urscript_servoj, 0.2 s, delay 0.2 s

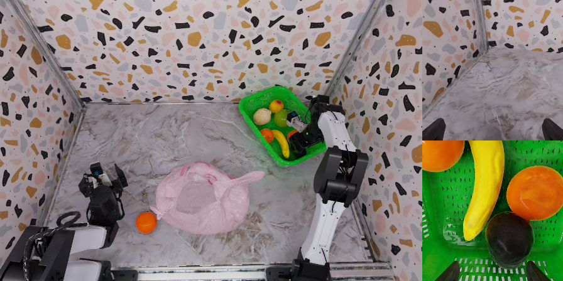R joints -12 130 113 -68 -6 -38, 458 -383 79, 12 8 -99, 45 -89 -2, 66. L joints -8 80 8 61 -31 0, 330 347 126, 90 40 -17, 39 -91 -8, 94. Camera -82 -14 924, 56 -2 -83, -2 -100 1
servoj([-0.2100, 2.2691, 1.9737, -1.1832, -0.0977, -0.6661]) # right
rq_move(75) # right
servoj([-0.1447, 1.4037, 0.1348, 1.0644, -0.5472, 0.0068]) # left
rq_move(0) # left

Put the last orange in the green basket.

servoj([0.0287, 1.9123, 1.8083, -1.3040, -0.1323, -0.6230]) # right
rq_move(55) # right
servoj([-0.0151, 1.3094, 0.1397, 0.9547, -0.5527, 0.0052]) # left
